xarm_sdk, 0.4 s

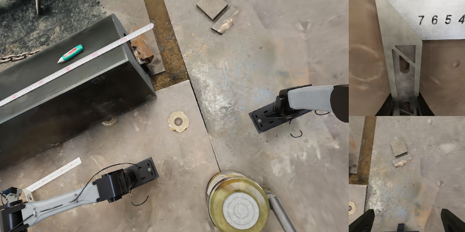R 271 -349 415, 48 -2 -88, -3 -100 1, 92. L 47 797 14, -1 3 -100, 9 -100 -3, 30. Camera -3 -10 855, 19 8 -98, -40 -90 -15
right.set_servo_cartesian([271.1, -348.6, 414.9, 179.5, -28.8, -1.5])
right.set_gripper_position(850)
left.set_servo_cartesian([46.8, 797.0, 14.1, -178.5, 0.5, 5.2])
left.set_gripper_position(276)

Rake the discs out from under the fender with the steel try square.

right.set_servo_cartesian([271.1, -348.6, 415.0, 179.5, -28.8, -1.5])
left.set_servo_cartesian([53.4, 787.0, 24.5, -178.0, 0.4, 6.0])
left.set_gripper_position(0)
